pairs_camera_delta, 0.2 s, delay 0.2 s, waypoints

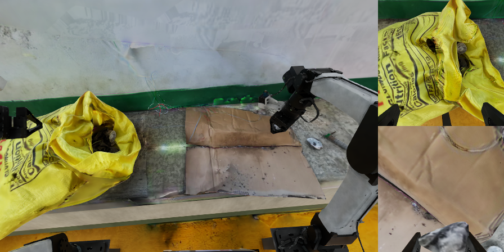R 337 5 719, -7 55 83, 75 -52 41, 49. L -413 2 453, -1 8 100, 100 -7 1, 95. Camera 692, -2 -54 -84

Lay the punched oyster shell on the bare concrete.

R: position x=+57 y=-6 z=+24 rotation rx=-2.1 ry=+4.1 rz=+2.7 grip=-5
